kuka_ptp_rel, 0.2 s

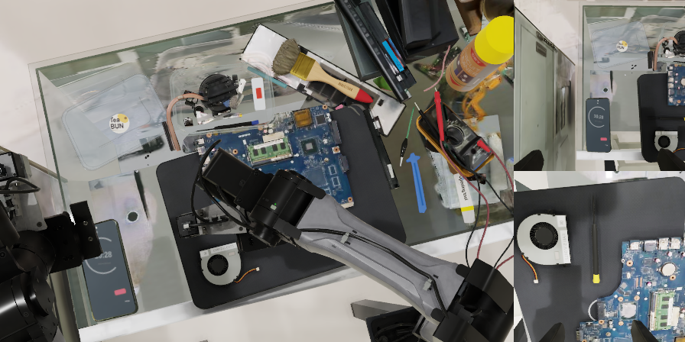R joints 44 97 80 -62 -3 -44, 242 26 137, 9 18 -98, 100 -4 8, 55. L joints 12 76 98 -84 7 10, 275 274 314, 46 0 -89, 1 -100 1, 92. Camera 139 36 1139, 16 -4 -99, -24 -97 0

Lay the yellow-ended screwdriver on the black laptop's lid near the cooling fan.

R: PTP_REL {A1 -0.01, A2 0.06, A3 0.00, A4 -0.01, A5 0.01, A6 0.04}
R: GRIP(55.3)
